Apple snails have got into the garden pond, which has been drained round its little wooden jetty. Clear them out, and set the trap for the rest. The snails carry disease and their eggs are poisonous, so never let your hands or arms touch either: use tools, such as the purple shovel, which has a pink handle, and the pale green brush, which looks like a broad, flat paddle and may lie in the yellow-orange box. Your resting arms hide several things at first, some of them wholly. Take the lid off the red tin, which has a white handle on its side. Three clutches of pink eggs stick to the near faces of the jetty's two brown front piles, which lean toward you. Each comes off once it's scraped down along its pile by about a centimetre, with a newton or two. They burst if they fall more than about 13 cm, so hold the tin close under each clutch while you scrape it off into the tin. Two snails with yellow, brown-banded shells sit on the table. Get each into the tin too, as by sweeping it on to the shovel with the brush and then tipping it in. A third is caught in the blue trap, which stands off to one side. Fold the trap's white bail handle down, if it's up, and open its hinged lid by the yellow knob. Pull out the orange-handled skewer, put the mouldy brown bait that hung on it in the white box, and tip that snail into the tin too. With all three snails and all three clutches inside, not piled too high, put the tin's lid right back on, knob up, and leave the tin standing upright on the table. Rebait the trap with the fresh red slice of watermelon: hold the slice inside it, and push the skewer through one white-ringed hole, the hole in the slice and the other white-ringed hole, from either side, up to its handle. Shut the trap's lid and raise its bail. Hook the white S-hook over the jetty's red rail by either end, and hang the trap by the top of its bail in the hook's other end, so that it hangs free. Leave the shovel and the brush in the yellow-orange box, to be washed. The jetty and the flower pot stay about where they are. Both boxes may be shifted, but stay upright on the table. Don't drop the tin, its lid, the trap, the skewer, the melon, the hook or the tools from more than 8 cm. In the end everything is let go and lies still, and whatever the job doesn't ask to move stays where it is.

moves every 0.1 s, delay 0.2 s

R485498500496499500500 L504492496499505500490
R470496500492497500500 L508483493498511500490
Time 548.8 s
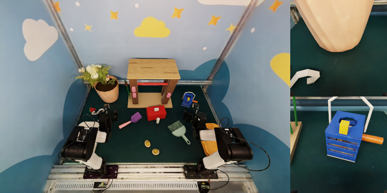C550 R593701375508538592600498492091 L433700375483531594599508515090

R458492501489496500500 L512475490498516500494
R457487503489497501492 L513473488498518501490
R461491501487499501492 L516480487495519501490
R463499497484500500495 L518483487493520502494
R463501495483500499500 L518480489493521501492
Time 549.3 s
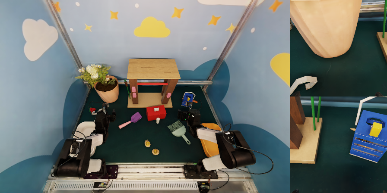C550 R577698376500547588600498501084 L436691371497531595600508500072

R463499494484500499500 L518477489494521501492
R463498495484500499500 L518478488494522501500
R463500495484500499492 L519486486494522501500
R463504495482499499492 L519491485495522501500
R463506493482499498500 L520495484495522500500
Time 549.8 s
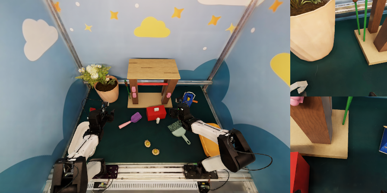C550 R558694375495560580600499507080 L440682368518537591597507478064

R463504493482499498500 L520501484496522500500
R462503492483499498500 L520505486498522500500
R462502492483499497500 L519509486499522500500
R462502492483498497492 L519520486499522500500
R462503492483498497492 L518531485498522500500
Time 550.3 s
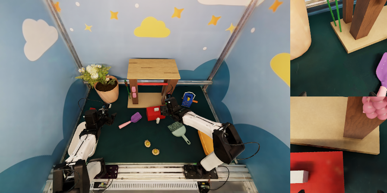C550 R541692375491573567599500513076 L446685363538543582589505456064

R463503491483498497500 L518538484498522500500
R476505489486499498500 L518538485500522500500
R490507489490500498500 L517533487503522500500
R501509489492501498500 L516528489504521499500
R502507493495501498500 L512516492506517499500
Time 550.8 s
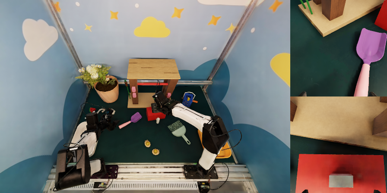C550 R527690374490582556599501517069 L452702357557549566577498436064

R500504496497500499500 L511512494506515499500
R500503498 L510509494506513499500
R499502499 L509512493504512499500
L508510494503511499500
L507508495503509499500
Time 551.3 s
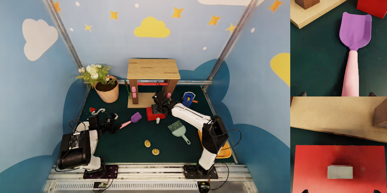C550 R528691372491584553599500516069 L455711355566549557566498425064

L505505496503508498500
L505503497503507498500
L505503498503507498500
L505502498503506498500
L504502499503506498500
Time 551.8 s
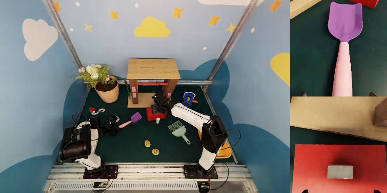C550 R528692372491585553599500516069 L457716352570550551560498420064

L504498500503505497500
L503496501503504497500
L502494502503503497500
L502494502503503497500
L502494502502502497500
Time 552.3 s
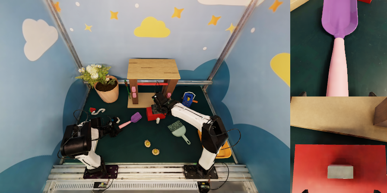C550 R528692372491585553599500516069 L458718352572549549557499418064

L501495502502502497500
L501495502502502498500
L501497502
L501498500
hold
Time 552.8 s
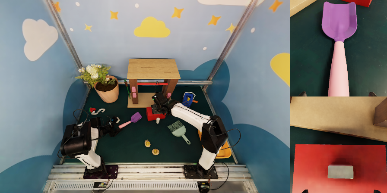C550 R528692372491585553599500516069 L458716352574547549556500417064

hold
hold
hold
R500509505 L509507505
R500519509 L519513512
R500519508 L525518517
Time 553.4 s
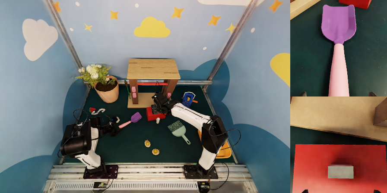C550 R528692373491584553599500516069 L458716353574546549555500417064

R502516505 L525517521
R504511502 L512507522502495502500
R505510502 L503500519503494502500
R505518505 L497501512501494502500
R504525509 L496502508500495502500
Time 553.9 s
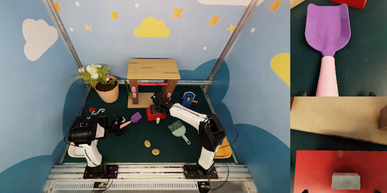C550 R526694375490584554599501517069 L468722356577546545552498414064

R504528509498500498500 L497503506500496502500
R505526509498500498500 L498502505500497502500
R506516506 L498502504500497502500
R506509504 L499501502
R506506502 L499501501500499501460
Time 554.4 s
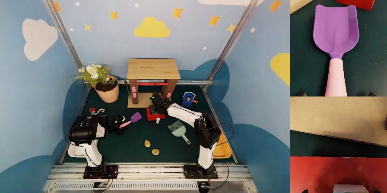C550 R525701377490584553599500517069 L467722358574547548555499416064

R507506501 L500500500500500500460
R507506501 L501500499500501500463
R507507500 L501500499500501500483
R505506499 L501500499500501500486
R502505498 L501500499500501500486
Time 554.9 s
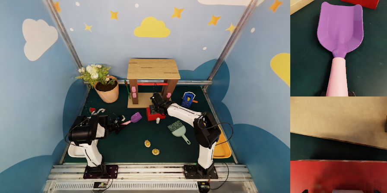C550 R526701378490584553599501517069 L466722359573547549556499417022

R500502498 L501500499500501500486
R500502499499500500488
R500501499500500500488
R500501499500500500494
hold
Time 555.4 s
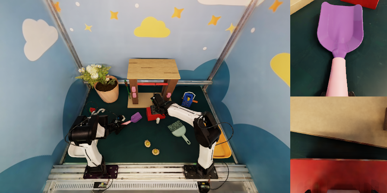C550 R526702378491584553599500517057 L466722359573547549556499417022

hold
hold
R500500500500500499478 L501495499
R500500500500500499478 L500491499
R501500500500500499469 L500476495499502500490
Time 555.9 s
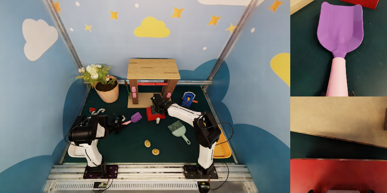C550 R526702378491584553599500517047 L466722359573547549556499417022

R501500500500500500480 L499462491500504501490
R501500500499500500484 L499463493501504501490
R500499500499500500484 L499475479499512503490
R499497499500500500484 L496492463494518505490
R500482499 L494497451492522507490
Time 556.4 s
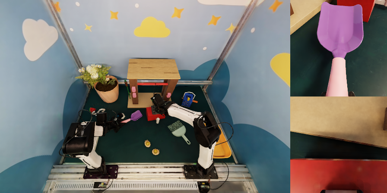C550 R526702378491584553599500517033 L467711358574548546551503414022

R500468499 L495493446494525507490
R511463491500502499490 L497492445495526506490
R521460483501503498490 L498492445494525505490
R525464479502503498490 L499492452495521504490
R531467475503504498490 L500493465496514502490
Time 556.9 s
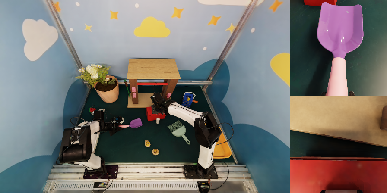C550 R528699376493586550599498517033 L465710343578559522526502403022

R536474474504506497490 L499494478497507500490
R540481471503506496490 L498495487498503500490
R531483480504506497490 L497495493
R533482486504507498490 L498495496
R537482490503509499490 L498495498
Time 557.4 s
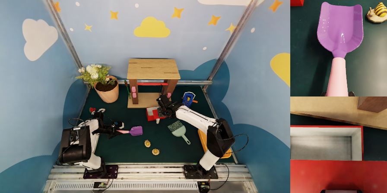C550 R540694365499587549599493514033 L465709335579560510513499401022

R546483488502510499490 L498496499
R536483491503508500490 L499498499
R534484500501509501490
R535487510499511503490
R540489515497513504490
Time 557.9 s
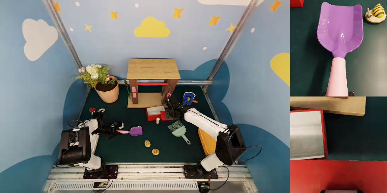C550 R553692362505587548600492504033 L465708335579560511514499401022

R530488514498510504490
R525492515499506504490
R525496516498505504490
R531499519497505505490
R526496518499505504490
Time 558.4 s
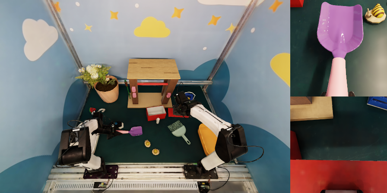C550 R567692368509590542599495490033 L465708335579560511514499401022

R525498515501501503490
R526500513503498503490
R531504515504497503490
R526504513504498502490
R525509511505496501490
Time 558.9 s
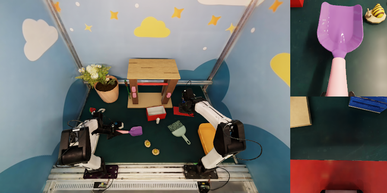C550 R581695373509592539599498484033 L465708335579560511514499401022

R526511511506494500490
R531513512507492500490
R526506513507494500490
R526505515508493500490
R526506516509492500490
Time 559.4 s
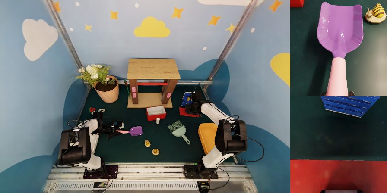C550 R595702374509591540599497485033 L465708335579560511514499401022

R531511516509492501490
R526508513508494500490
R526507514508493500490
R526506516509492500490
R529508517510491500490
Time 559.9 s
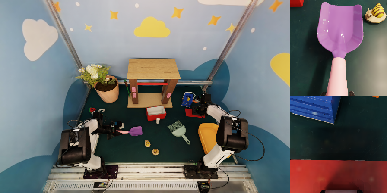C550 R607708377507590544599498489034 L465708335579560511514499401022

R526506514508493500490
R519507512508494500490
R512506513508494500490
R509507513507494500490
R508507511506495500490
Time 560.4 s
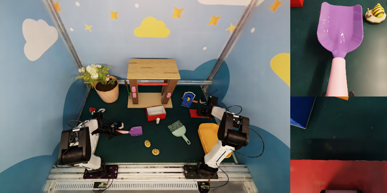C550 R618714379504587548600498494034 L465708335579560511514499401022

R507502510506496500490
R504500509506497500490
R500500509505497500490
R499503508505498501490
R499505506504498501490
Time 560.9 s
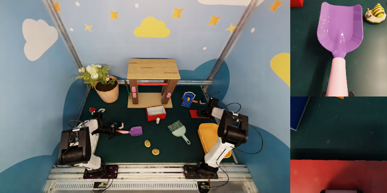C550 R620718381503586550600498498034 L465708335579560511514499401022

R499505505504499501490
R499503506504499501490
R499502504503499501490
R499502503
R499502501
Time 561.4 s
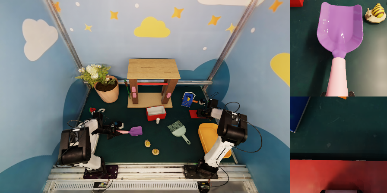C550 R620720382502585553600498498034 L465708335579560511514499401022

R499502501
hold
hold
hold
hold
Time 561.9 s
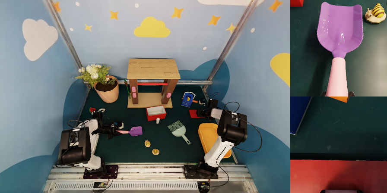C550 R620720383502585553600499499034 L465708335579560511514499401022

hold
hold
hold
R500501499499500500519
R500501499499500500519
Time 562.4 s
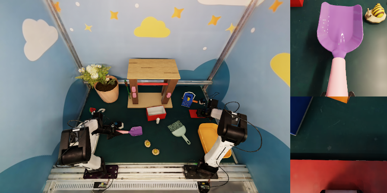C550 R620721383501584554600499499034 L465708335579560511514499401022

R500500499500500500515
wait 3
R499496497
R499492495
R498479489
R497466483
R488461475499497500500
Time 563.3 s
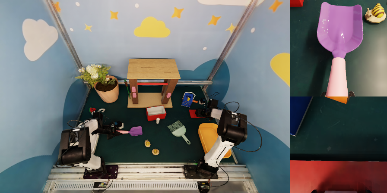C550 R619721382501585553600499499051 L465708335579560511514499401022

R481457474500495499500
R474463473500493499500
R469470471499492499500
R464475470498491500500
R463476470498490500500
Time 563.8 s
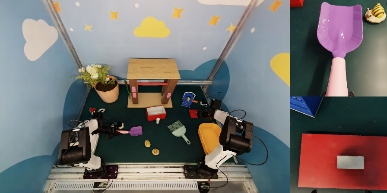C550 R614710371500586550600499503051 L465708335579560511514499401022

R474479479500493500500
R474480478500493500500
R472481476500492500500
R466479470499490500500
R474480478500492500500
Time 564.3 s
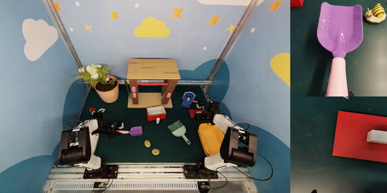C550 R604706360495588547599499513051 L465708335579560511514499401022

R476486475500492499500
R476493470499491500500
R471496462498488500500
R478493472500490500500
R480496473501490500500
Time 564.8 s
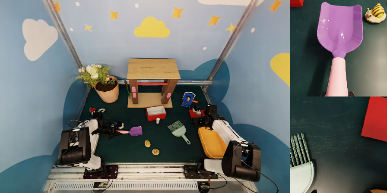C550 R594704348490590543597500524051 L465708335579560511514499401022

R481502470501489499500
R479507465500487499500
R483503473501489500500
R486501479502490500500
R487501482502491500500
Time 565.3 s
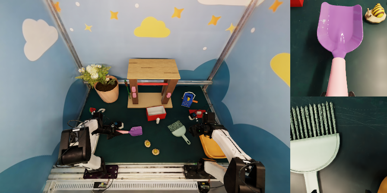C550 R588707335486591539593499536051 L465708335579560511514499401022

R487501482502491500500
R488500485502492501500
R490499488502493501500
R491498491502494501500
R492498492502495501500
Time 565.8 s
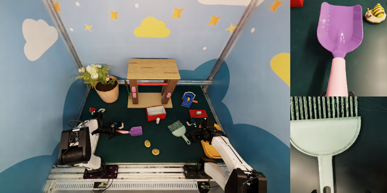C550 R586710328483591537590499543051 L465708335579560511514499401022

R492497493502495501500
R492497493502495501500
R492497493502495501500
R493497495502496501500
R494496497502497501500
